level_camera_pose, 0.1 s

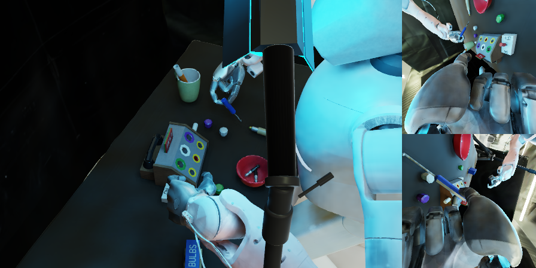R 80 858 935, 7 48 -88, 85 -49 -19, 13, tips -38 -90 194, -35 -108 193, -20 -80 96, 0 -81 91, 19 -87 80. L -15 761 561, 28 59 76, -93 36 5, 41, tips -45 76 199, -44 128 200, -19 77 100, 2 78 95, 21 84 84. Camera 984, 0 73 68, 100 0 0
R520715484507548412585451481013t500500500i500500500m500500500r500500500l500500500 L496690390528559576407536505041t500500500i500500500m500500500r500500500l500500500

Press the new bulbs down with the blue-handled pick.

R517712481500527404580442484000 L496686396531555578409541508039i500499500
